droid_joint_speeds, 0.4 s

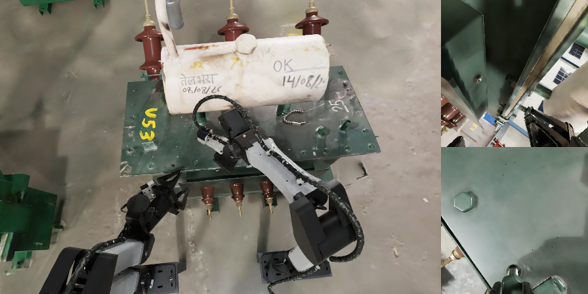R joints 23 102 70 -39 -16 -27, 339 -35 33, 18 38 -91, 81 -58 -9, 16. L joints -14 84 3 58 24 -108, 275 92 18, 72 -60 -35, 53 16 83, 76. Camera 58 -22 803, 38 -2 -92, -10 -100 -1

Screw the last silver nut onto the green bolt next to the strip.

[-0.03, -0.07, -0.08, 0.00, -0.01, -0.03, 0.85, 0.00, 0.00, 0.00, 0.00, 0.00, 0.00, 0.19]
